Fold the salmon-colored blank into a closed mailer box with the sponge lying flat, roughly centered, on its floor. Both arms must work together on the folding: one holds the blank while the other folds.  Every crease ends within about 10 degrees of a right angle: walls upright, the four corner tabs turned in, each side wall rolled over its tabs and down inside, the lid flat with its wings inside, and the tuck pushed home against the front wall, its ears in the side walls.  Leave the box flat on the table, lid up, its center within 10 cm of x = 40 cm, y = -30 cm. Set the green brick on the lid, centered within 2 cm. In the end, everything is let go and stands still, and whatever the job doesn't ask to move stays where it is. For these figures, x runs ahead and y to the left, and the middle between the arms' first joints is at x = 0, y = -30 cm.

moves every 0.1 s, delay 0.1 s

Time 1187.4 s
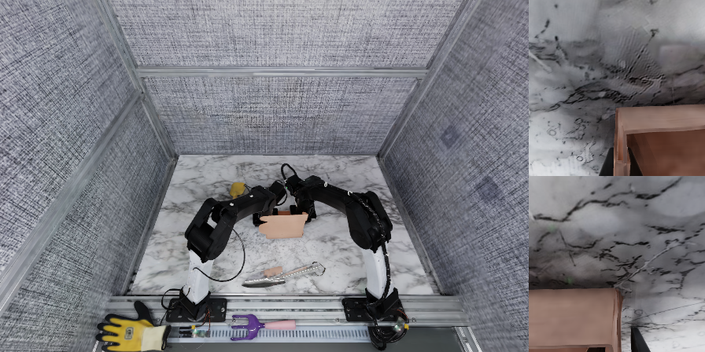C550 R538718362497600493600503505019 L502718361505599512600494502006

R499496513 L496504501
R498497514 L493504500500499504500
R497497516 L493504500499499504500
R497497516 L493504499499499504500
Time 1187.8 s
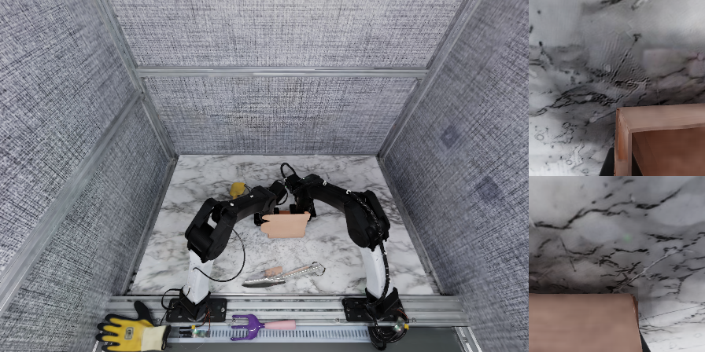C550 R538718363498600491600502507019 L503718361507599513600493501006

R497498515 L493504499499499504500
R497499514503500501500 L493504499499499504500
R497499513503500501500 L493504499499499503500
R497498513503501501500 L494503498499499503500
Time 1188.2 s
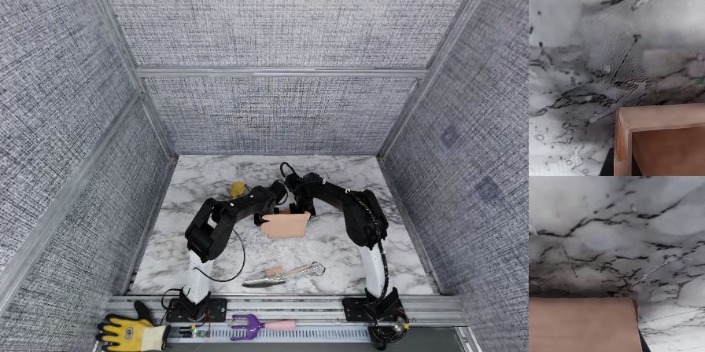C550 R538718363498600490600502507019 L503718361507599513600493501006

R497499513504501501500 L494503499499499503500
R497498513504501501500 L494503498499499503500
R497499511504501501492 L495503498
R496499509503500500492 L496503498
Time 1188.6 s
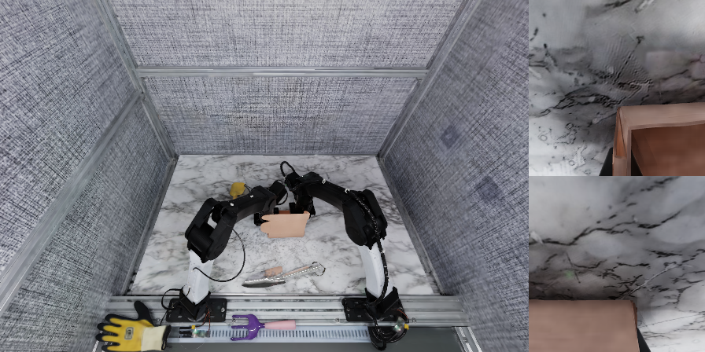C550 R538718365498600491600503507017 L503718361505599514600494502006

R496499506502500500491 L497503498
R494499503502500500495 L499503498
R495499501 L500502498
R495499500
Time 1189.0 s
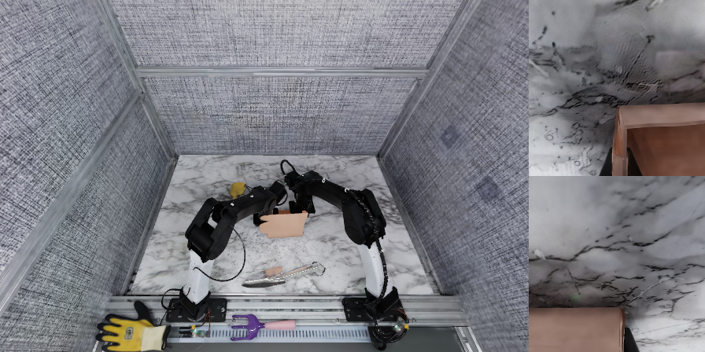C550 R538718367499600493600502506007 L502719361503599514600496502006

R496499501
R496499501
R496499501
R496499501
R496499501
R496499501
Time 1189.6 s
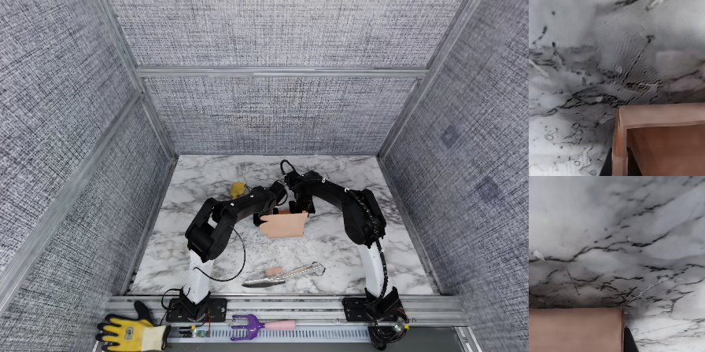C550 R538718367499600493600501506007 L502719361503599514600496502006

R496499501
R497499501
R497498501
R497499501
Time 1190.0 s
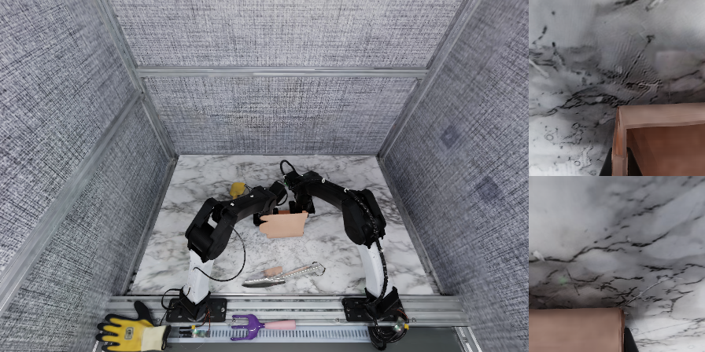C550 R538718367499600494600501506007 L502719361503599513600496503006

R497499501
R498499501
R498499501
R498499501
R498499501
R498499501
R498499501
R498499501
R498499501
R498499501
R498499501
R497499501500500503500
R497498501500500504500
R496498500500500506500
R495498500499500508500
R495498500499500508500
R495498500499500507500
R495498499500500505500
R495498499500499505500
